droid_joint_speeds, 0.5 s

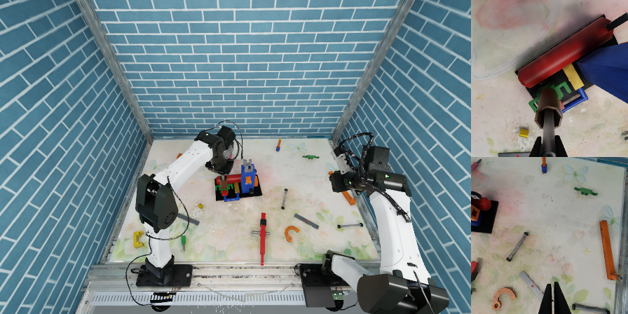R joints -15 62 68 -61 -17 -22, 275 -323 257, 60 14 -79, 23 -97 0, 0. L joints -31 111 105 -70 -3 -8, 366 94 178, 23 -9 -97, -39 -92 -1, 11. Camera -123 35 861, 64 0 -77, 0 -100 -1

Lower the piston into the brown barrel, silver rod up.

[0.00, 0.00, 0.00, 0.00, 0.00, 0.00, 1.00, 0.00, -0.01, -0.12, 0.11, 0.00, 0.00, 1.00]
